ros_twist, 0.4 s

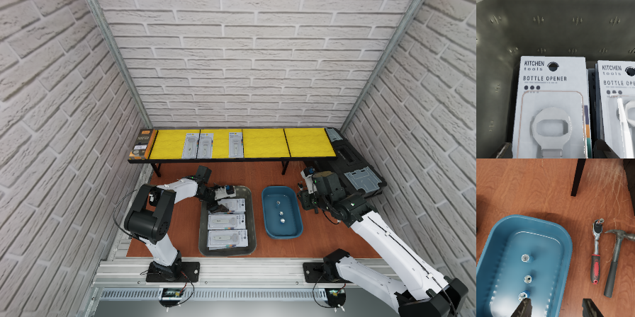R 248 -208 197, 61 16 -78, 27 -96 1, 42. L 276 111 49, 1 -66 -75, -100 -4 2, 59. Camera -124 61 886, 63 -1 -78, 0 -100 1

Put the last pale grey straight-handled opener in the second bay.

right_twist: {linear: {x: 0.000, y: 0.000, z: 0.000}, angular: {x: 0.00, y: 0.00, z: 0.00}}
right_gripper: {position: 0.042}
left_twist: {linear: {x: 0.000, y: -0.002, z: 0.002}, angular: {x: -0.01, y: -0.01, z: -0.01}}
left_gripper: {position: 0.059}
